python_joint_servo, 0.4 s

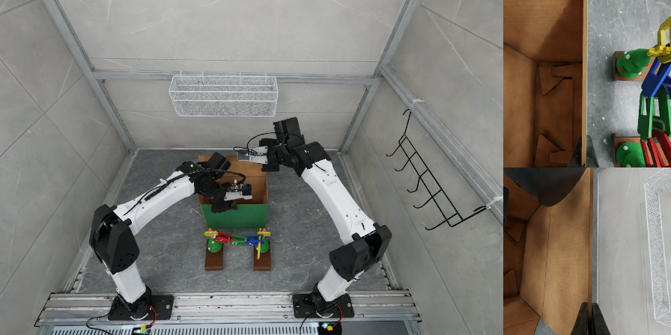R joints 25 95 106 -51 -16 -71, 392 -72 330, 55 57 -62, 75 0 66, 2. L joints -38 103 93 -60 23 48, 283 1 172, 0 -50 -86, -100 0 0, 2. Camera -124 -42 876, 65 -2 -76, -1 -100 2
right.servo_j([0.431, 1.657, 1.855, -0.892, -0.287, -1.241])
right.gripper.move(0.002)
left.servo_j([-0.662, 1.803, 1.627, -1.050, 0.402, 0.836])
left.gripper.move(0.002)

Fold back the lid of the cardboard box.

right.servo_j([0.377, 1.807, 1.964, -0.833, -0.326, -1.285])
right.gripper.move(0.000)
left.servo_j([-0.661, 1.803, 1.628, -1.048, 0.402, 0.833])
left.gripper.move(0.000)
